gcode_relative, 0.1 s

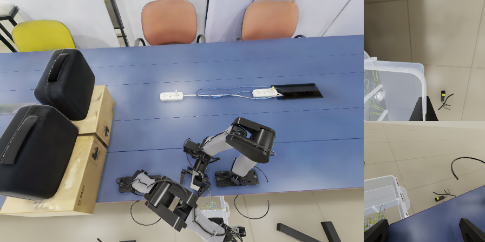R -45 -4 29, -77 45 -45, 41 89 19, 92. L -195 -110 -61, 18 -13 -98, -98 1 -18, 2. Camera -182 19 835, 54 0 -84, -5 -100 -3

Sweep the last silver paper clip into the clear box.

T1 G91 G1 X-0.2 Y0.1 Z0.3 A-0.2 B-0.1 C0.1 S92.0
T2 G91 G1 X0.0 Y0.0 Z0.0 A0.0 B0.0 C0.0 S0.0
